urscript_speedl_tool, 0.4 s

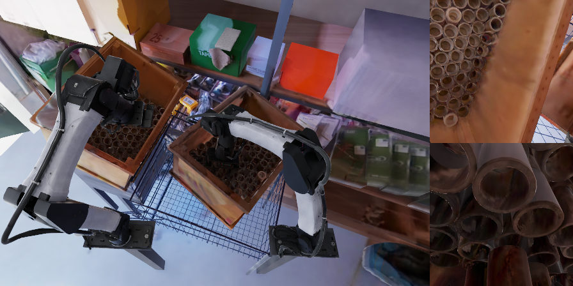R 24 785 377, -15 94 -32, 99 15 -4, 65. L -231 587 459, 3 90 44, 100 -1 -5, 92. Camera 1715, 1 84 54, 100 -1 0

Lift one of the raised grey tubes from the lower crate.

speedl(in_tool([-0.003, -0.004, 0.002, 0.00, -0.01, 0.00]), a=5) # right
rq_move(86) # right
speedl(in_tool([0.000, 0.000, 0.000, 0.00, 0.00, 0.00]), a=5) # left
rq_move(9) # left
